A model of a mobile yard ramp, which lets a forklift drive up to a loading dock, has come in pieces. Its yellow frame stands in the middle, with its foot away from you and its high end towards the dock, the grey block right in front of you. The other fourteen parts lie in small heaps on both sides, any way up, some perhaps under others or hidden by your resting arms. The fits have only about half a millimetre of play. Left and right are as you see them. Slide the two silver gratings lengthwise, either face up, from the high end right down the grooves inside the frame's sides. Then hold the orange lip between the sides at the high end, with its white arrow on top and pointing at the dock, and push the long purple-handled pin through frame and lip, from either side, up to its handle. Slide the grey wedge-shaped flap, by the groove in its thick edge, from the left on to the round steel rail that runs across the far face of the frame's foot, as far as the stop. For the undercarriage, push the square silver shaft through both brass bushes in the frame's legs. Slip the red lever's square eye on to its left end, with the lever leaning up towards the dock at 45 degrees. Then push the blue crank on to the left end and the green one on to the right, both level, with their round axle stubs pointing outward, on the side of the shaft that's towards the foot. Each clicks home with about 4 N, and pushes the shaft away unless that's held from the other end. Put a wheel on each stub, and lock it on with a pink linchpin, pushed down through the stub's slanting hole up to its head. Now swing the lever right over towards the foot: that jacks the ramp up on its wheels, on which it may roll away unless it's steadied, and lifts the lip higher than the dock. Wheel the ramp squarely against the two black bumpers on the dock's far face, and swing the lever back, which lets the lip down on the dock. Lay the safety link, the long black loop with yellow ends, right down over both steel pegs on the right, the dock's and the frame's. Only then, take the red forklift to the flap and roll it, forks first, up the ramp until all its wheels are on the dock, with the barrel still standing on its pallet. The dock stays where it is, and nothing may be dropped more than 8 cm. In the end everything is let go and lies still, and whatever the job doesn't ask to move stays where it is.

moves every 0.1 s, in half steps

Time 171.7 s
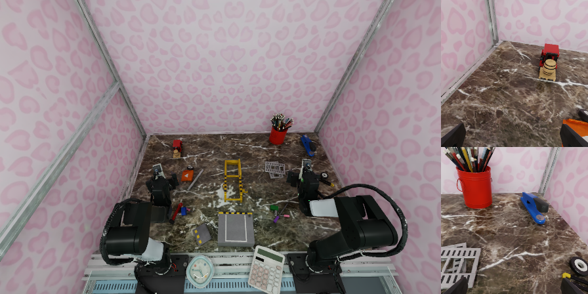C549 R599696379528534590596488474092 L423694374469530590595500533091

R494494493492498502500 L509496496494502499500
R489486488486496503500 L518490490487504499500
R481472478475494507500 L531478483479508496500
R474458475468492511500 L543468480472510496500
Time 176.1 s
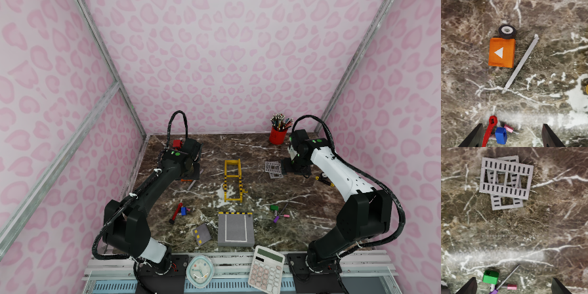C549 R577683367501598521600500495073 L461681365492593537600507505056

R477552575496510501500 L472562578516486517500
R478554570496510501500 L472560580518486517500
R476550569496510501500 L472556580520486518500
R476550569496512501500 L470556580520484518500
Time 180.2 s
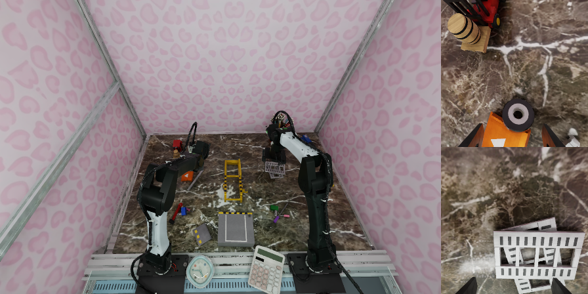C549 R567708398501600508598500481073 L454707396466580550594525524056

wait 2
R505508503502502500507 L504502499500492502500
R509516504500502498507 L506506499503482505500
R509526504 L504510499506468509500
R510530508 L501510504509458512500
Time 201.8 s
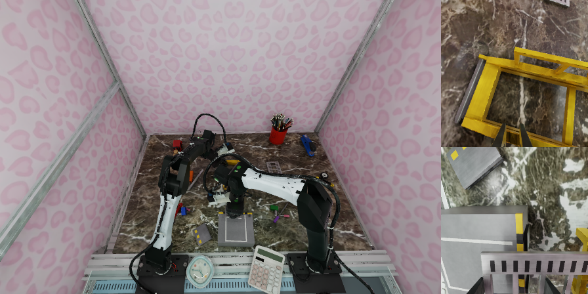C549 R510699328490598481509520598057 L506709398568574502522482404013

L490524484494498510500
L490524484492498510500
L490524484492500510500
L490522484492500510500
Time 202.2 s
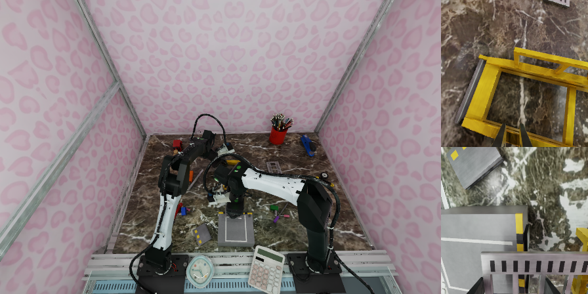C549 R510699328490598481509520598057 L506709398568573502522482404013

L491522488494498510500
L491520488494498510500
L491520488493498508500
L491520488492500508500
L491520488491500506500
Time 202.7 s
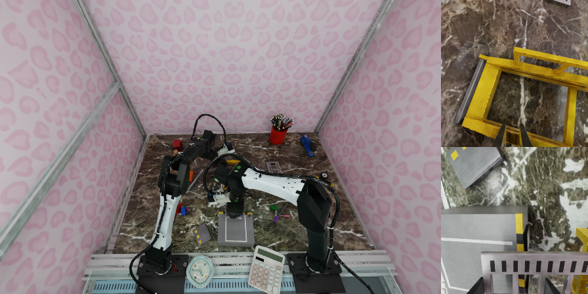C549 R510699328490598481509520598057 L506709398567574503522483404013

L491520488491500506500
L491520488491498506500
L491520488491498506500
L491520488491498506500
L491520488491500506500
R498498502 L491520488491500506500
R497496505 L491520488491500506500
R497496505 L491520488491498506500
R499500504 L493520487491498506500
R505504503 L491520488491500506500
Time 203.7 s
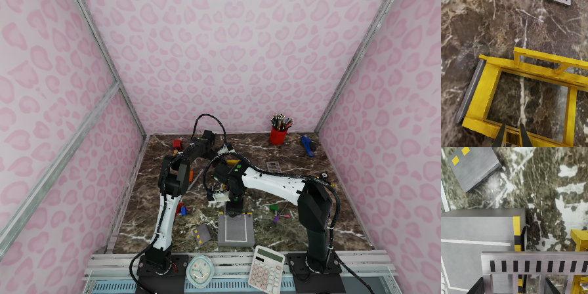C549 R509698329489598482509519598057 L506709398567574503522483404013

R505508505 L491520488491500506500
R505508505 L491520488491500506500
R503510503 L491520488491498506500
R503510503 L491520488491498506500
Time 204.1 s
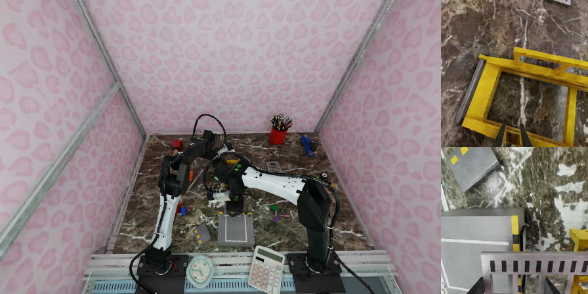C549 R509698329489598482509519598057 L506709398567574503522483404013

R503510503 L491520488491500506500
R503512505 L491520488491500506500
R503512505 L491520488491500506500
R503510505 L491520488491498506500
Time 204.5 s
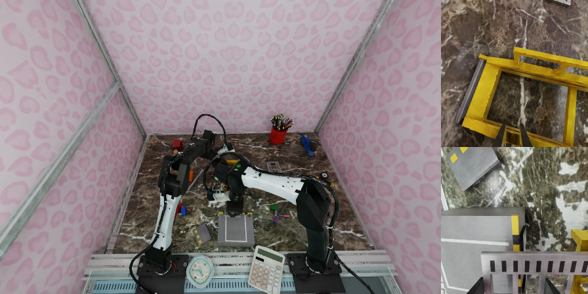C549 R509698329490598481508520598057 L506709398567574503522483404013

R502508508 L491518488491498506500
R502508508500498498490 L491520488491500506500
R500506510 L491520488491500506500
R503508512500496498490 L491520488491500506500
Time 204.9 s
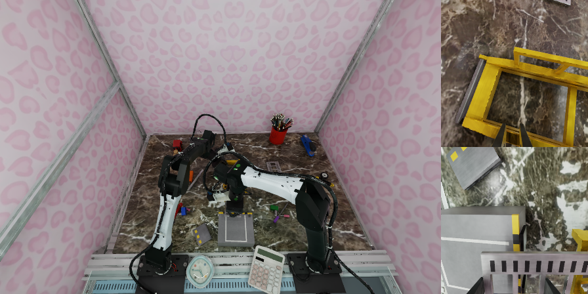C549 R510698329491597480508521597057 L506709398567574503522483404013

R505508511500494500490 L491520488491498506500
R507508515502494500490 L491520488491498506500
R505504515502492502490 L491520488491498506500
R505502511502492502490 L491520488491500506500
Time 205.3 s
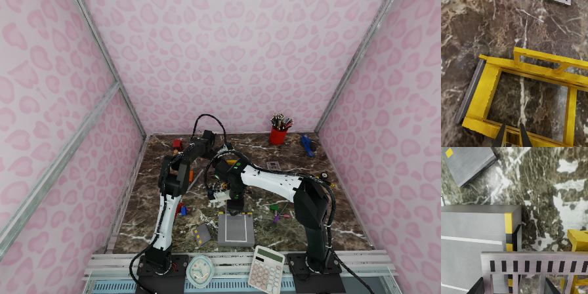C549 R510700331491597479506521598057 L506709398567574503522483404013

R501502506502494502490 L491520488491500506500
R500500502 L491520488491500506500
L491520488491498506500
L491520488491498506500
L493520487491500506500
L491520488491500506500
L491520488491500506500
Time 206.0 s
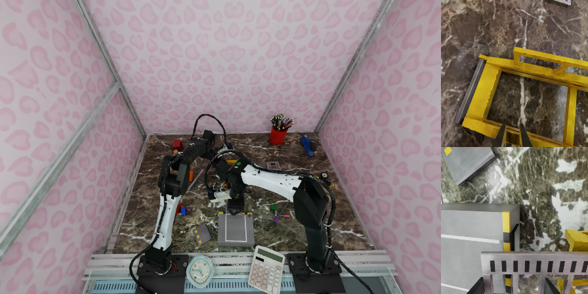C549 R511700331491597480504521598057 L506709398567574503522483404013

L491520488491498506500
L491520488491498506500
L491520488491500506500
L491520488491500506500
L491520488491500506500
R501502506500500500506 L491520488491498506500
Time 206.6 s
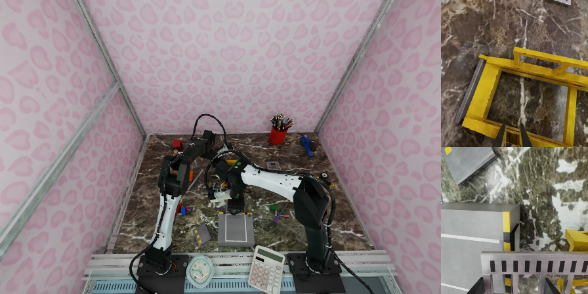C549 R511700331491597480504521598057 L506709398567574503522483404013

R503506512 L491520488491498506500
R502510520502500500508 L491520488491500506500
R502512528 L491520488491500506500
R499514535 L491520488491500506500
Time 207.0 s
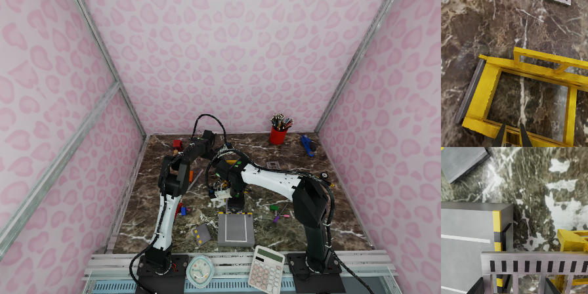C549 R511701334491598481503519598057 L506709398567574503522483404013

R497512535 L491520488491498506500
R498512537 L491520488491498506500
R500516539 L491520488491498506500
R501516543 L491520488491500506500
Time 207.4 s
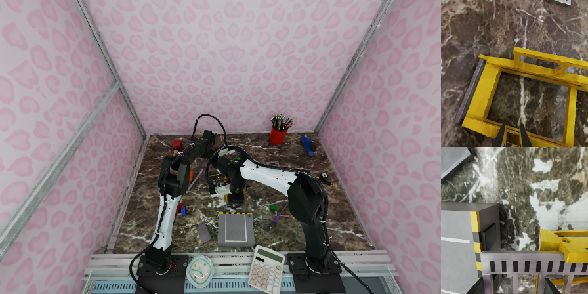C549 R511702340491598481503519598057 L506709398567574503522483404013

R501518543 L491520488491500506500
R502520547498500498509 L491520488491500506500
R502522547 L491520488491498506500
R502522545498500498514 L491520488491498506500
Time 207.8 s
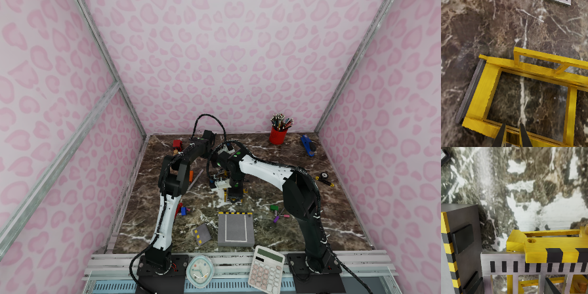C549 R511703348491598482503518598060 L506709398567574503522483404013

R502520538 L491520488491500506500
R501518533496500499496 L491520488491500506500
R504516528494500499488 L491520488491500506500
R506514519491500498493 L491520488491498506500
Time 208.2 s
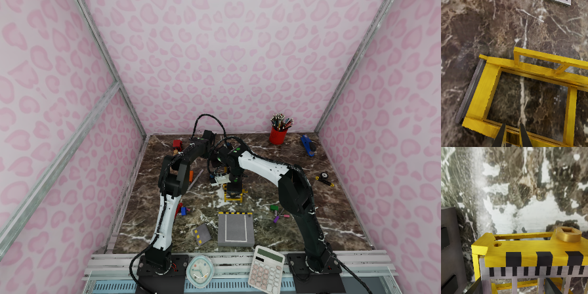C549 R511705355489598484503516599059 L506709398567574503522483404013

R505514513491500498500 L491520488491498506500
R505514505491500496500 L491520488491498506500
R505514503491502496500 L491520488491500506500
R505514505491502498500 L491520488491500506500
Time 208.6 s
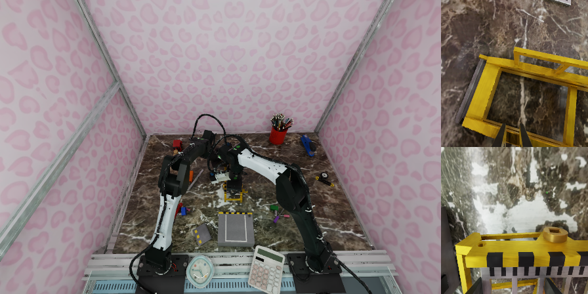C549 R511706358490598484502516599059 L506709398567574503522483404013

R505514503491502498500 L491520488491500506500
R505512505491502498500 L491520488491498506500
R505512503491502498500 L491520488491498506500
R506510499491502498500 L491520488491500506500
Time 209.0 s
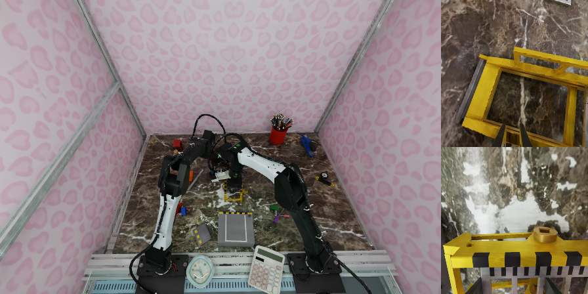C549 R511706361490598484502516599059 L506709398567574503522483404013

R505510493491502498500 L491520488491500506500
R504510489491502498500 L491520488491500506500
R504510489491502498500 L491520488491498506500
R504510489491502498500 L491520488491498506500
R504510489491502496500 L491520488491500506500
R504510489491502498500 L491520488491500506500
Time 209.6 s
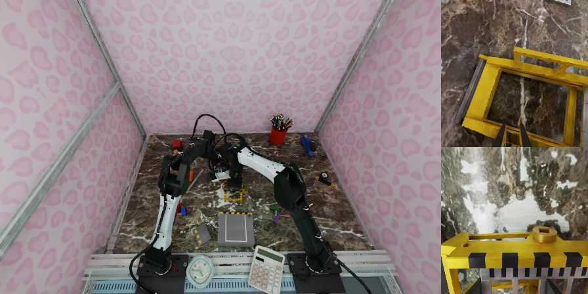C549 R511707361491598483502517598059 L506709398567574503522483404013

R502506491493502497500 L491520488491500506500
R502500491 L491520488491498506500
R501500494 L491520488491498506500
R499498496 L491520488491500506500
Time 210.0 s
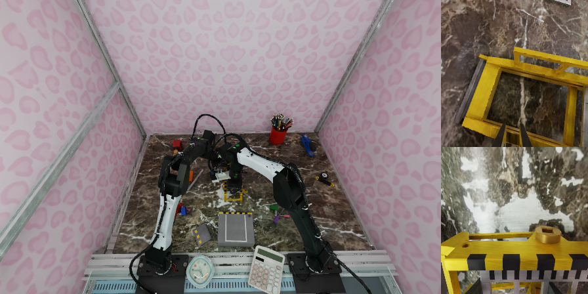C549 R511708360491598482502519598059 L506709398567574503522483404013

R499500496 L491520488491500506500
R499500496 L491520488491500506500
L491520488491498506500
L493520487491498506500
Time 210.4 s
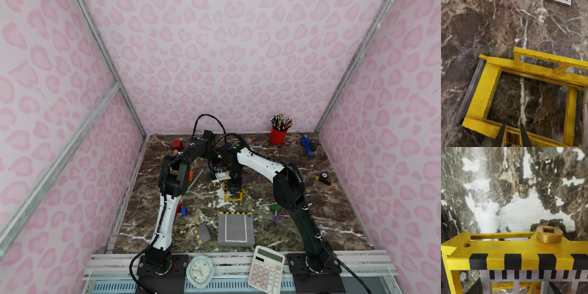C549 R511708360491598481503519598059 L506709398567574503522483404013

L491520488491498506500
R500500500500500500508 L491520488491500506500
R500500502502498500508 L491520488491500506500
R501500504502498500505 L491520488491500506500
R499500504 L491520488491498506500
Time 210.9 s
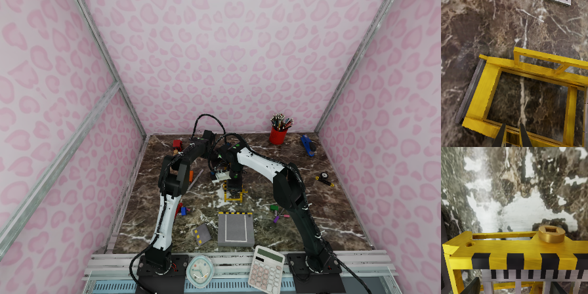C549 R512708360491598480503520598067 L506709398567574503522483404013

R499498506 L491520488491498506500
R499494506 L491520488491500506500
R499490506 L491520488491500506500
R501486506 L491520488491500506500
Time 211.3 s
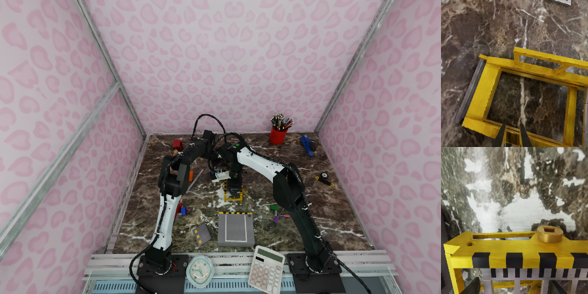C549 R511707360491598480503520598067 L506709398567574503522483404013

R504480507 L491520488491498506500
R504476507 L491520488491498506500
R515470505 L493520487491500506500
R527468500 L491520488491500506500
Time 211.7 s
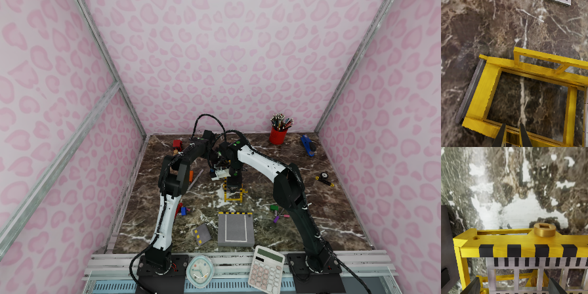C549 R512704361491598481503520598067 L506709398567574503522483404013

R551462491 L491520488491500506500
R570450485506498501500 L491520488491498506500
R562448484507496503500 L491520488491498506500
R563440490514494507500 L491520488491500506500
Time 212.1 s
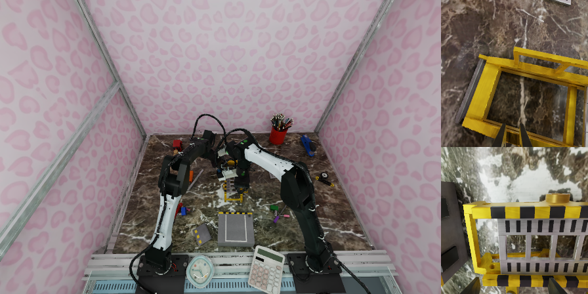C549 R520700358492597478504522597067 L506709398567574503522483404013

R568448493515494505500 L491520488491500506500
R585458486513494501500 L491520488491500506500
R589460495515494503500 L491520488491498506500
R591462503517492504500 L491520488491498506500
